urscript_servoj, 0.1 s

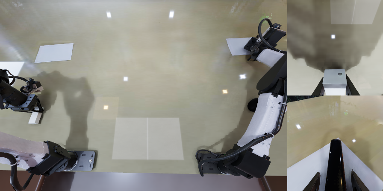R joints -27 160 128 7 7 3, 638 -655 26, 74 -51 -43, -57 -82 -1, 50. L joints 42 109 69 -60 -5 41, 204 517 24, -19 -5 -98, 2 -100 5, 31. Camera 54 3 555, 40 2 -91, 2 -100 -1
servoj([-0.4658, 2.7994, 2.2273, 0.1196, 0.1280, 0.0595]) # right
rq_move(117) # right
servoj([0.7407, 1.9027, 1.2041, -1.0516, -0.0850, 0.7188]) # left
rq_move(169) # left

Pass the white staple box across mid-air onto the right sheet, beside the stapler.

servoj([-0.4626, 2.7837, 2.2125, 0.1024, 0.1388, 0.0649]) # right
rq_move(114) # right
servoj([0.7236, 1.8240, 1.3119, -1.1957, -0.0740, 0.6241]) # left
rq_move(197) # left
